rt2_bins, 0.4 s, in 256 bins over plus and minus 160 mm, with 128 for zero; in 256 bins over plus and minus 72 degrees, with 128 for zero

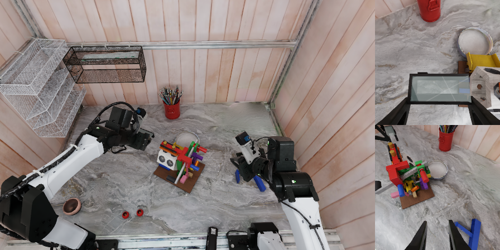R 232 -231 243, 65 46 -61, 59 -81 1, 26. L 377 129 180, 55 -29 -79, -46 -89 1, 74. Camera -115 -55 858, 63 -1 -77, -3 -100 -1

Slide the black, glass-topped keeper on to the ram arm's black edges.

0 128 128 128 128 128 128 192 120 113 129 128 128 126 112
